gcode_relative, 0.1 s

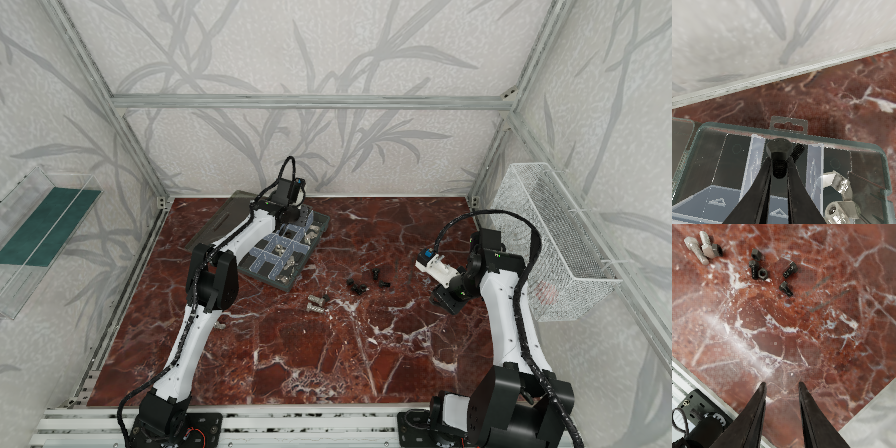R 258 -311 154, 27 27 -93, 69 -72 -1, 31. L 621 60 51, 65 -19 -73, -30 -95 -2, 14. Camera -118 -62 888, 64 0 -77, 0 -100 0

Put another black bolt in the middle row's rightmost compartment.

T1 G91 G1 X0.0 Y0.0 Z0.0 A0.0 B0.0 C0.0 S30.8
T2 G91 G1 X-0.1 Y0.4 Z-0.2 A0.1 B0.0 C0.1 S27.8
